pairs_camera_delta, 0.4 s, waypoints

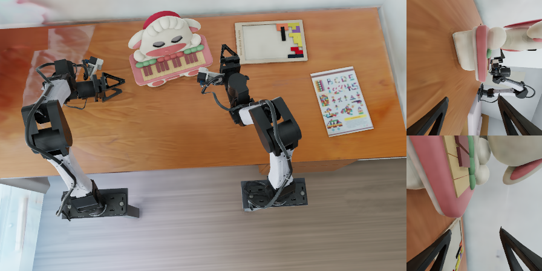R 73 -282 1268, -23 -89 39, 1 -40 -92, 80. L -293 -171 1263, 92 -15 35, 31 -26 -92, 81. Camera 1270, 0 -25 -97

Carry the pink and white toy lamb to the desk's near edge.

R: position x=-10 y=+11 z=+26 rotation rx=+1.6 ry=+2.7 rz=+0.8 grip=+1 | L: position x=+17 y=-7 z=-1 rotation rx=-2.8 ry=+9.6 rz=-1.1 grip=-1
